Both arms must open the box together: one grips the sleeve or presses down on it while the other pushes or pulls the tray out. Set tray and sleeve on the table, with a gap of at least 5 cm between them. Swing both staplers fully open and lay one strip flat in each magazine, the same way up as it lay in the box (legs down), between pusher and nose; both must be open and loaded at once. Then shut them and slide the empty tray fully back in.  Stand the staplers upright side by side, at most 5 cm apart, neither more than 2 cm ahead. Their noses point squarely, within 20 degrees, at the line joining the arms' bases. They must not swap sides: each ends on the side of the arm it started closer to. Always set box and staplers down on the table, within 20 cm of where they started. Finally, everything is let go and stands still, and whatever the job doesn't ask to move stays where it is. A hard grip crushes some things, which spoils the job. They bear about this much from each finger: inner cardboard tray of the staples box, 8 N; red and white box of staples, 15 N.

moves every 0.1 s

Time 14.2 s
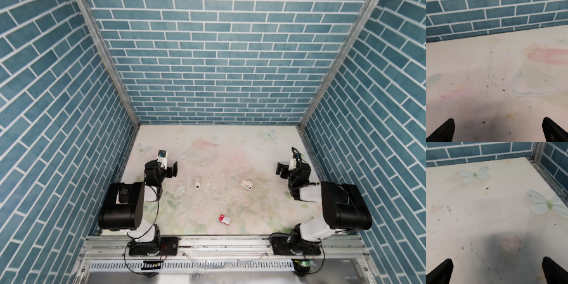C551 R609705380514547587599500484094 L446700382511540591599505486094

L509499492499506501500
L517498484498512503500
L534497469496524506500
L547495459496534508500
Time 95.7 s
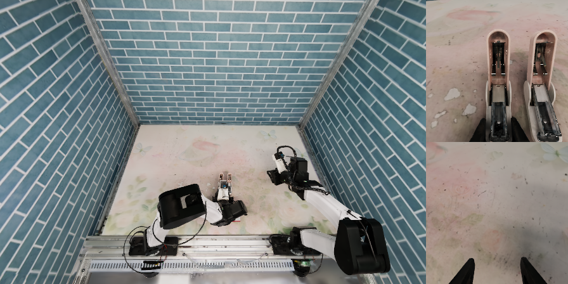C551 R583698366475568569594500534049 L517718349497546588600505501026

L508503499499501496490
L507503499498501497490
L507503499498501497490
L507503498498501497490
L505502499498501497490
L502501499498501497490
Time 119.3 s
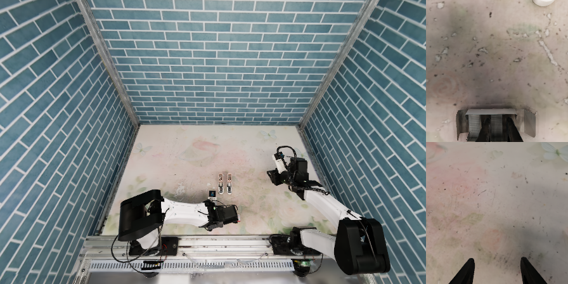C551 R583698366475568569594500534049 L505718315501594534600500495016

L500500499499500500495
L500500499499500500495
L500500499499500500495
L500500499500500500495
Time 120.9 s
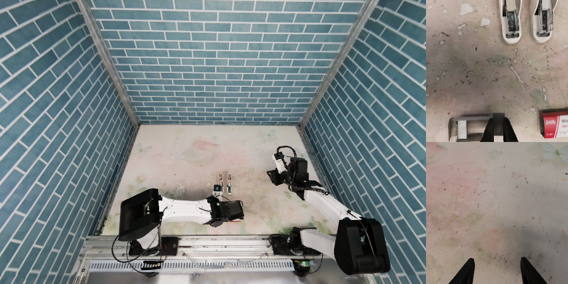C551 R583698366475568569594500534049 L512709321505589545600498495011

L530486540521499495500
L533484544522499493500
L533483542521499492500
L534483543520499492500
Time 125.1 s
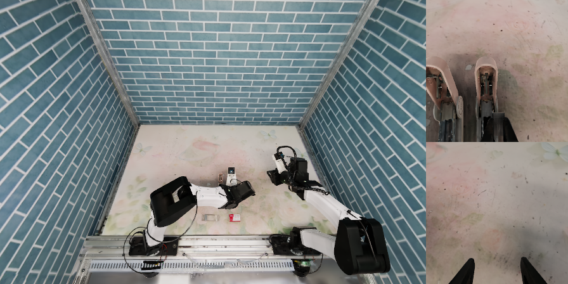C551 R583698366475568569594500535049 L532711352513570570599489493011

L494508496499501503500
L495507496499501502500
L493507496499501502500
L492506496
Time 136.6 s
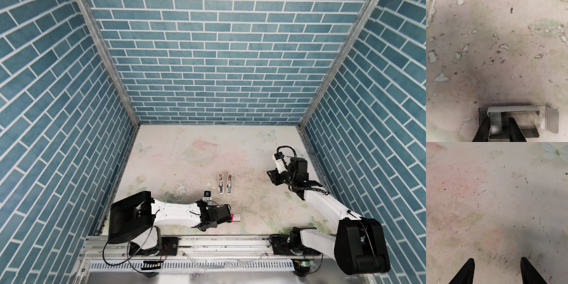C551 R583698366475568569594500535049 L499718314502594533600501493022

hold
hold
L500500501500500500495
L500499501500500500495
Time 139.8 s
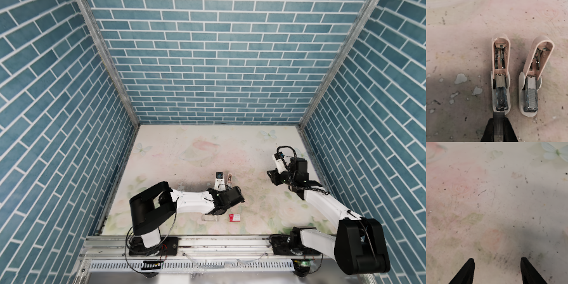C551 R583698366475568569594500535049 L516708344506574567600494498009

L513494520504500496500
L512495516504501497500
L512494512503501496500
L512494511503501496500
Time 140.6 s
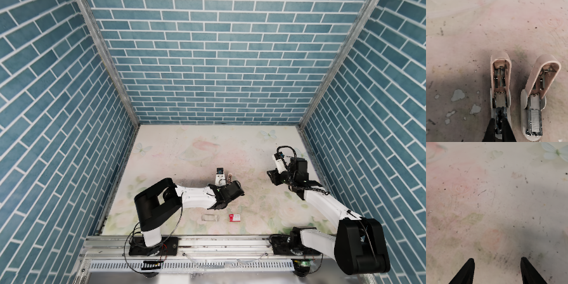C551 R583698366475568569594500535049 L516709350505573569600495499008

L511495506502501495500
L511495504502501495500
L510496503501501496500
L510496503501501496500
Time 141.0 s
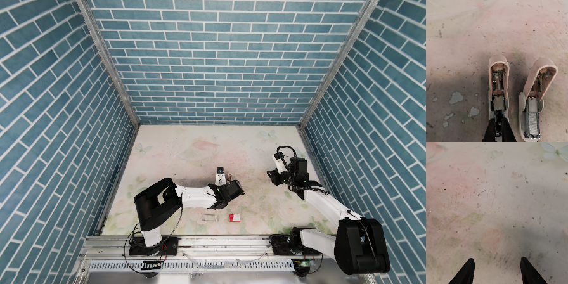C551 R583698366475568569594500535049 L517709351506572569600494498008

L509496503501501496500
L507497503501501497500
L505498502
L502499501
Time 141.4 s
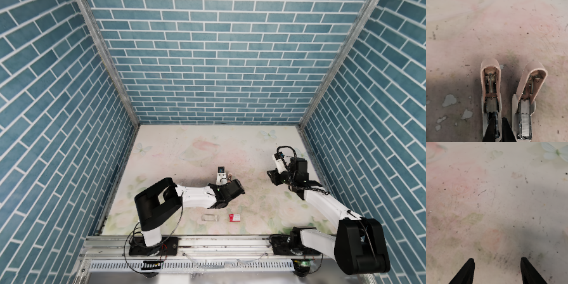C551 R583698366475568569594500535049 L519708352509571570600491497008

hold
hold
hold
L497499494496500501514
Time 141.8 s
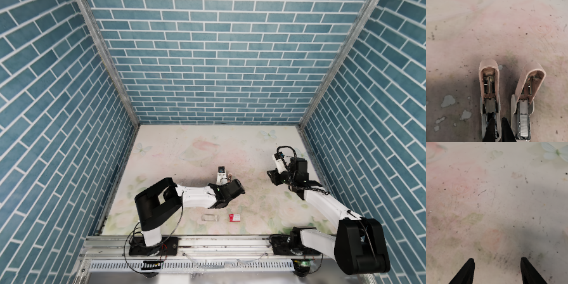C551 R583698366475568569594500535049 L519708352509571570600491497011

L495498488493500502512
L489496477486500504505
L483494468481499505500
L485493472484499503500
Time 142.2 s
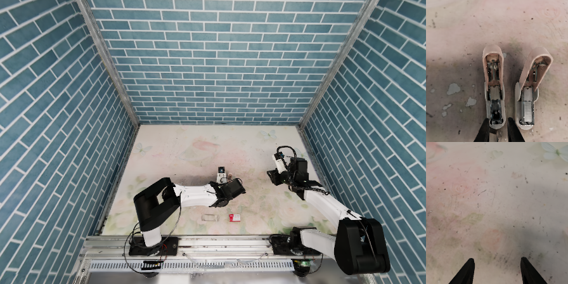C551 R583698366475568569594500535049 L518708347506579561600494497020

L482493471484499503500
L481496471484499504500
L481496470484499504500
L486495476488499503500
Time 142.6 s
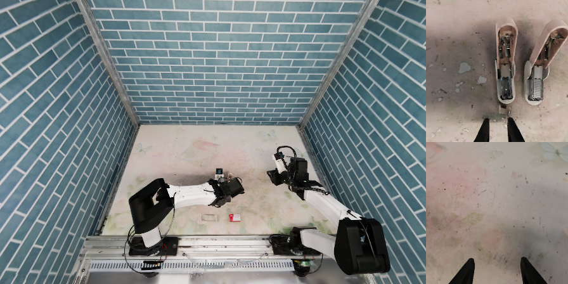C551 R583698366475568569594500535049 L514707342504586550600497497020

L487494479489498502500
L488494481490498502500
L488494482491499502500
L488493484492499502500
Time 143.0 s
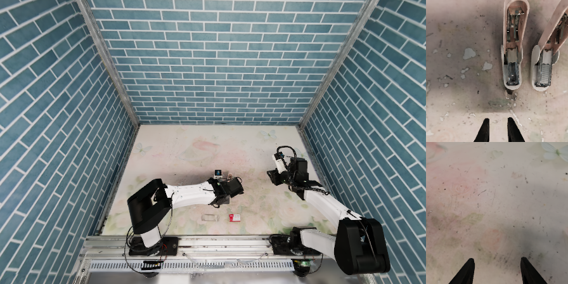C551 R583698366475568569594500535049 L512707337501591541600500498020

L489493486493498501500
L489493487493498501500
L489494487493498501500
L489493488494498501500
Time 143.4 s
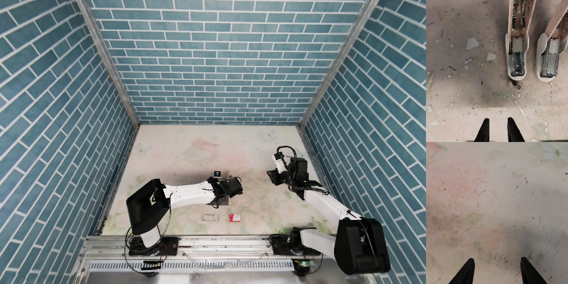C551 R583698366475568569594500535049 L511707334500593536600501497020

L491493491496498501500
L492493493498498500500
L493493495
L493493495
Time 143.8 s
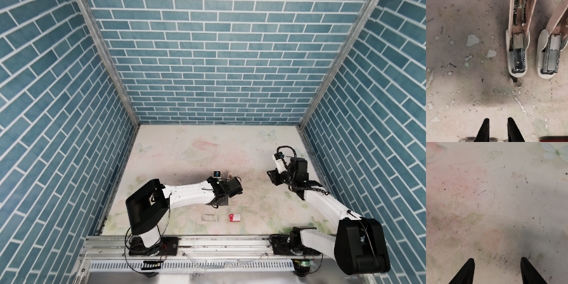C551 R583698366475568569594500535049 L510707334500594534600501497020

L493494495
L493495495
L494496496
L495499496
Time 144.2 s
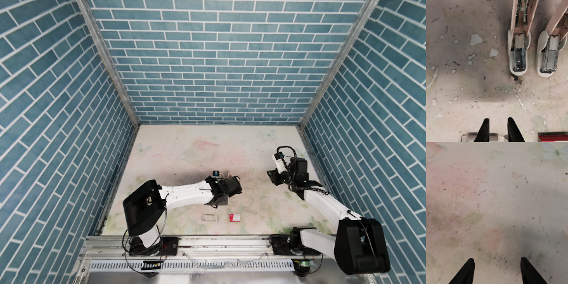C551 R583698366475568569594500535049 L510705333501594534600500499020

L496501497
L497502498
L498502499
L499502499
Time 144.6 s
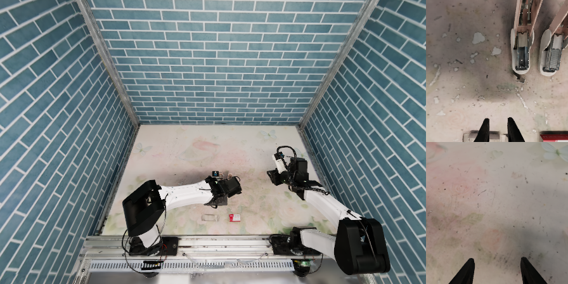C551 R583698366475568569594500535049 L509705333500594534600500499020

L499502499
hold
hold
hold
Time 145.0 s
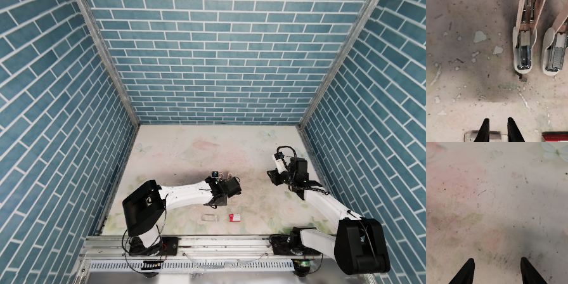C551 R583698366475568569594500535049 L508706333499594533600501499020

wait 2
L502501501504502500500
L503503503508504499500
L506506507516507498500
L510506511523510497500
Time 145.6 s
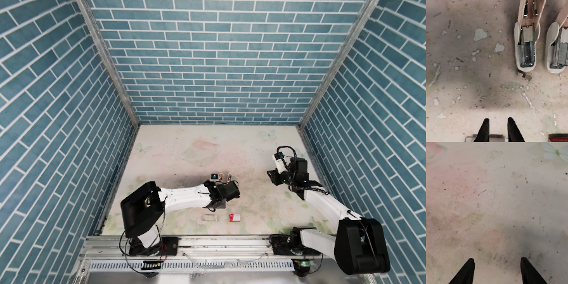C551 R583698366475568569594500535049 L507709331501592538600501496020

L515505515529513495504
L518502519532513494500
L521499523534513492500
L524496524535513491500
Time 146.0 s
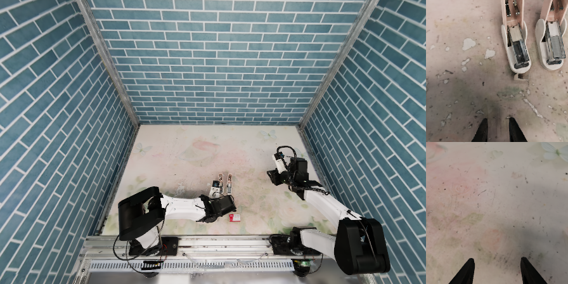C551 R583698366475568569594500535049 L508714332508583556598502483023

L524492523532511491500
L525489521530510491500
L523489519524507492500
L518491516520505494500
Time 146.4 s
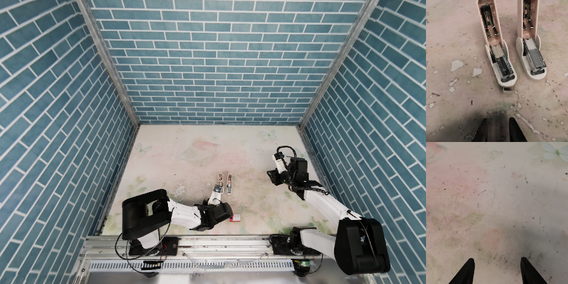C551 R583698366475568569594500535049 L512716335521565573595502470023

L515490513515503495500
L512490510511501496500
L509491507508500497500
L506494506506499499500
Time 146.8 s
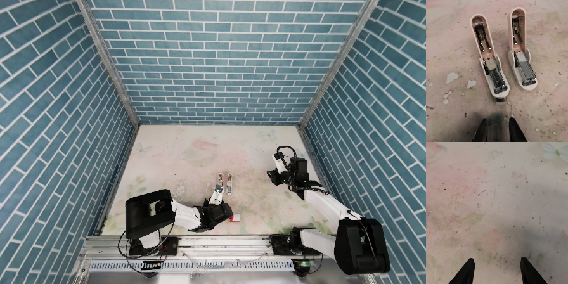C551 R583698366475568569594500535049 L514714337525559577595501468023

L504497505505499500500
L503498504504499500500
L503498503503500500500
L503497502
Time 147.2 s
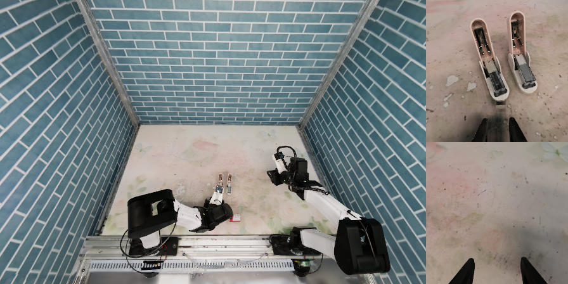C551 R583698366475568569594500535049 L515714338525557579595502468023

L502497502
hold
hold
hold
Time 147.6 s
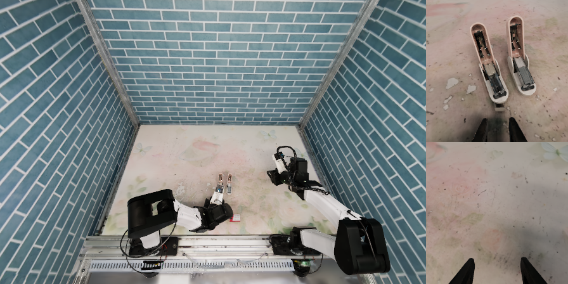C551 R583698366475568569594500535049 L515713338525556579595502468023

hold
L502503502501500499500
L502506503502500499500
L503508504504499498500
L502507505505499498500
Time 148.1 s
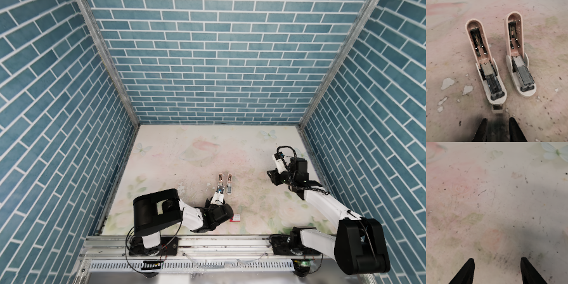C551 R583698366475568569594500535049 L516716339525554580595502468023

L500504504504499498500
L500502504503500498500
L500501506
L499502506
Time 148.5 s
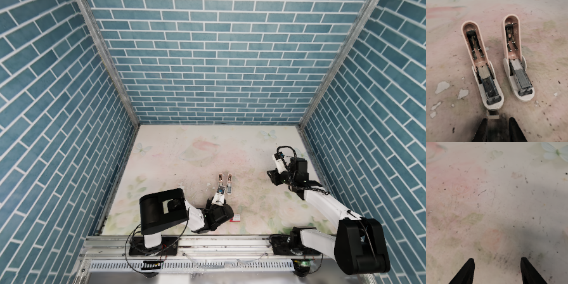C551 R583698366475568569594500535049 L517716340527551582595502468023

L498503505
L497502504
L498502503
L498503502
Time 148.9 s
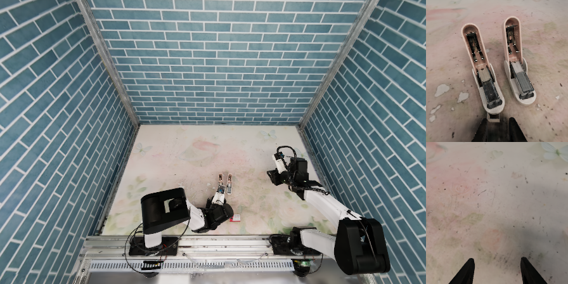C551 R583698366475568569594500535049 L517716341527550582595502468023

L497503501
L497503501
L497502501
L498503500498500500495
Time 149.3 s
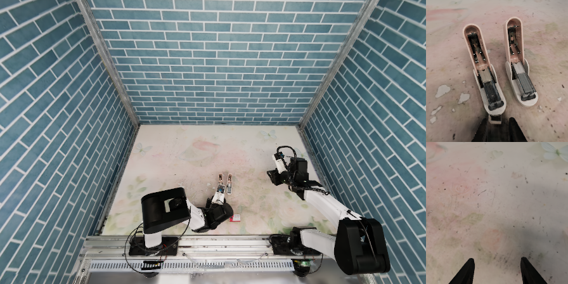C551 R583698366475568569594500535049 L517716341526550582595502469022

L498503499498500500495
L499503498498501500495
L499502498499501501495
L499501499499500500495
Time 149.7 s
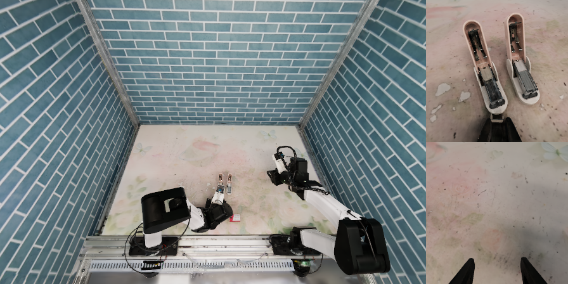C551 R583698366475568569594500535049 L517717341526551582595502468015

L500500500500500500495
L500500500500500500495
L500500500500500500495
L500500500500500500495
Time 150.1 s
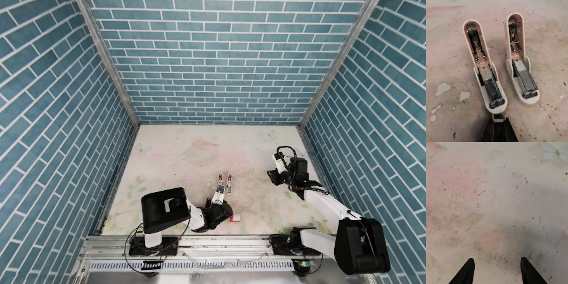C551 R583698366475568569594500535049 L517717341527551582595502468011

L500500500500500500495
L500500500500500500495
L500500500500500500508
hold
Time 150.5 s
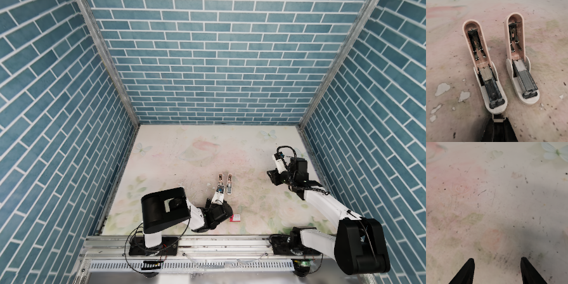C551 R583698366475568569594500535049 L517717341527551582595502468010

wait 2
L500497499
L499494498
L499487496
L499480495
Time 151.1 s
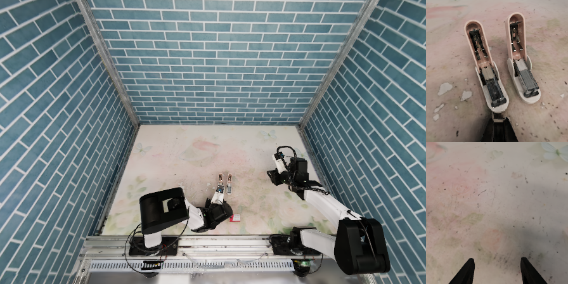C551 R583698366475568569594500535049 L516716341526552581595503468011

L496482495492498500500
L493488496484496502500
L492495495478496503500
L489501495474495504500
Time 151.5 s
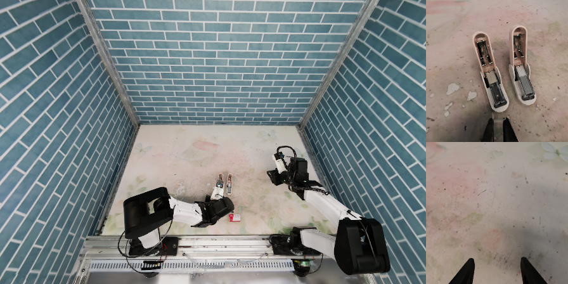C551 R583698366475568569594500535049 L515711341523562575596498471011

L485506492472495506500
L485507490470496506500
L486504489470496506500
L486502488470496505500
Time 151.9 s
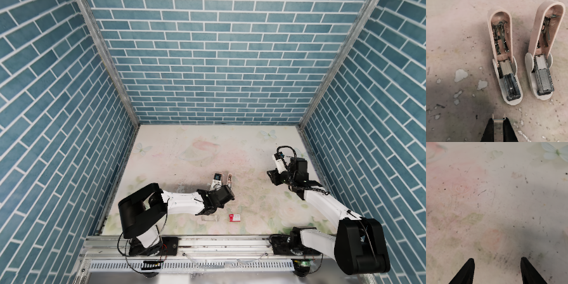C551 R583698366475568569594500535049 L511712341516579559597497477011

L486501487470496504500
L486502486470496505500
L485504485469497506500
L486506484469497506500
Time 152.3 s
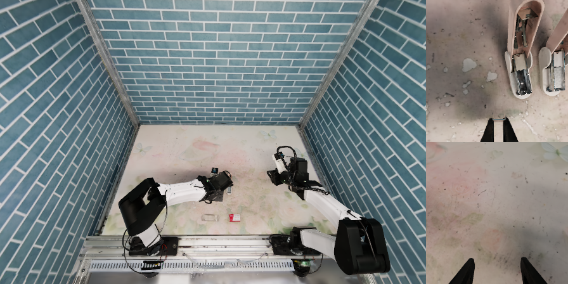C551 R583698366475568569594500535049 L508711341511593534599494485011

L485506483468497506500
L485504482468497506500
L485502483469498506500
L485501482469498506500
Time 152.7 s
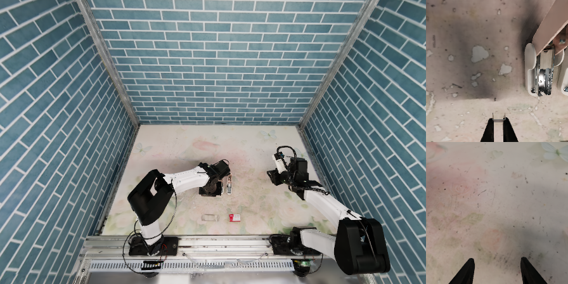C551 R583698366475568569594500535049 L505712341506599508600494494011

L485500481468498506500
L484499480468499506500
L485498480470499505500
L486497480473499505500
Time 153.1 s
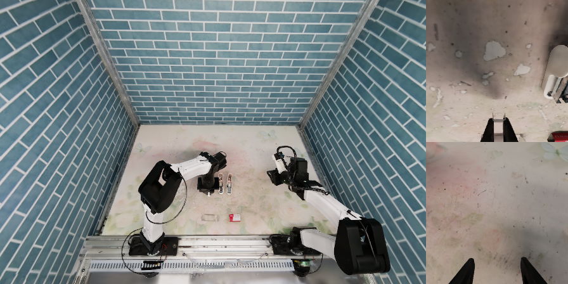C551 R583698366475568569594500535049 L501713341503599484600497499011

L488496480477500504500
L490496481481500504500
L492500482486501503500
L494503485489501503500
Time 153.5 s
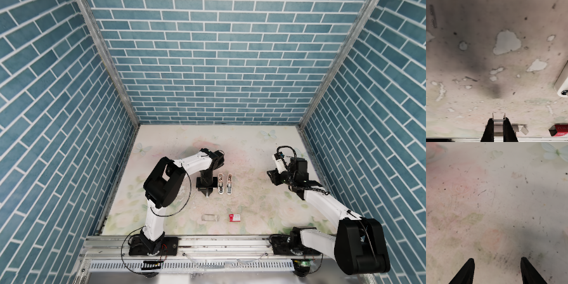C551 R583698366475568569594500535049 L500713340502596472600498500011

L495504487492501502500
L495506488493501502500
L495507489493501502500
L495508489494500503500
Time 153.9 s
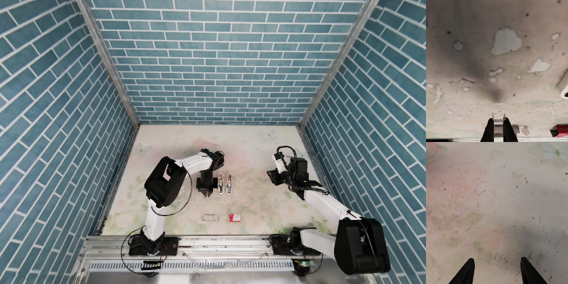C551 R583698366475568569594500535049 L500715339502595470600498500011

L495509489494500503500
L495509489494500503500
L495508490494500503500
L495507489494500503500
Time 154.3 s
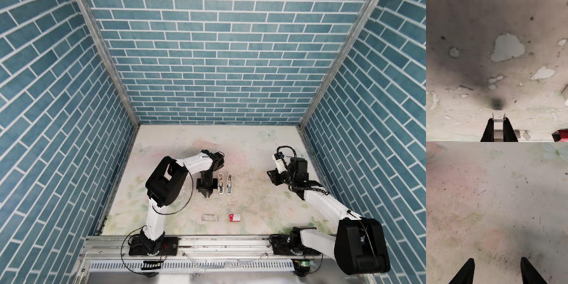C551 R583698366475568569594500535049 L500717339501595470600498500011

L495505489494500502500
L495504489494500502500
L495503489494500502500
L495502489494500503500
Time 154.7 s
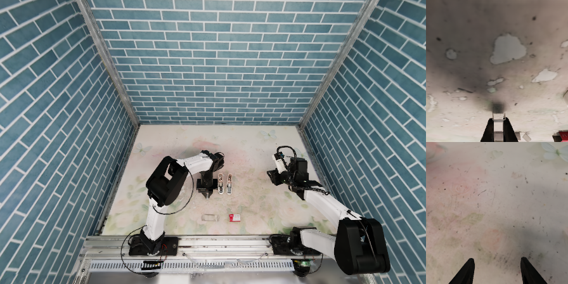C551 R583698366475568569594500535049 L500717339502595469600498500011

L495502490495500503500
L495501491496500502500
L496500494497500502500
L497500496
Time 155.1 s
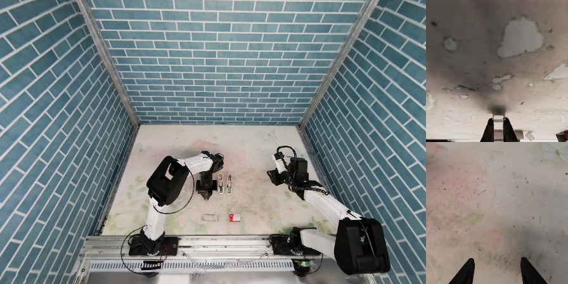C551 R583698366475568569594500535049 L499718337500594466600500500011

L499499498
hold
hold
hold
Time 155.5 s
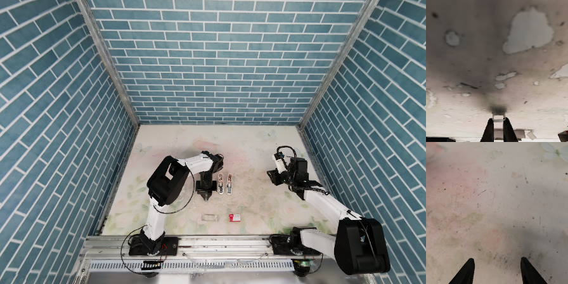C551 R583698366475568569594500535049 L498718336499594465600501500011

hold
L501500501501500500514
L501500501501500500509
hold
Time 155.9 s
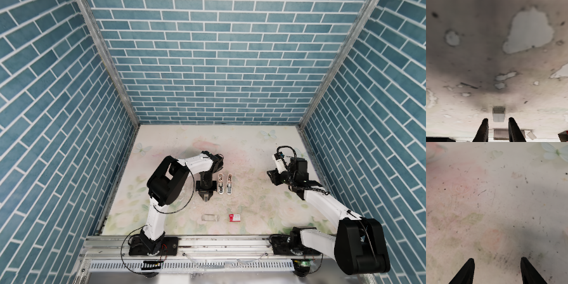C551 R583698366475568569594500535049 L498718336499594465600501500021

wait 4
L500495502
L500491502
L500490502509500500500
L501489503517501499500
L501489504524500499500
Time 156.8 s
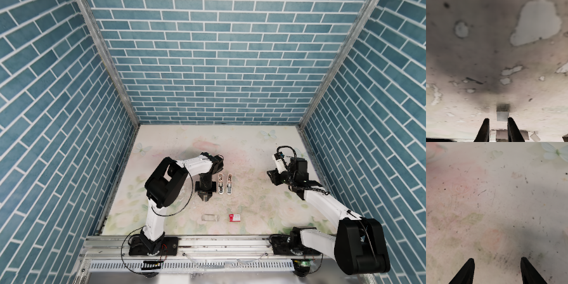C551 R583698366475568569594500535049 L497717335497595470600502499020

L504488507529500498500
L505490512531499497500
L505492515532498497500
L506492517532497497500
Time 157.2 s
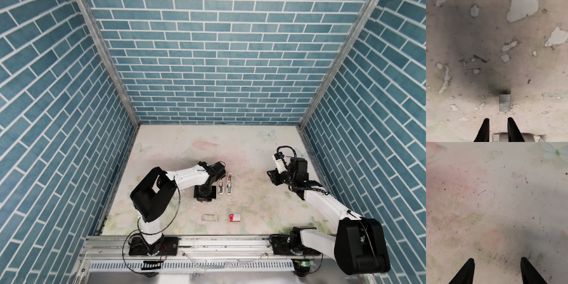C551 R583698366475568569594500535049 L497715333497600495600503497020

L507491518533497497500
L508490518531497496500
L507490518528497496500
L507489518524496496500
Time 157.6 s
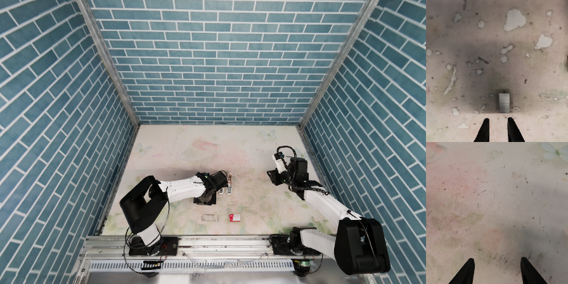C551 R583698366475568569594500535049 L497715334496598518600504496020

L507489517520497496500
L507490515515497495500
L506490513511497495500
L506490512509498495500
